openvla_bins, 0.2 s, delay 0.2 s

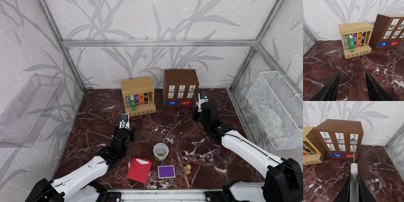R 253 35 853, 0 -42 91, 100 -6 -3, 16. L -122 126 830, 7 -50 87, 100 6 -4, 57. Camera 889, 0 -64 -77

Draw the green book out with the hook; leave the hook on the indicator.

128 131 126 128 128 128 1 128 128 128 128 128 128 155
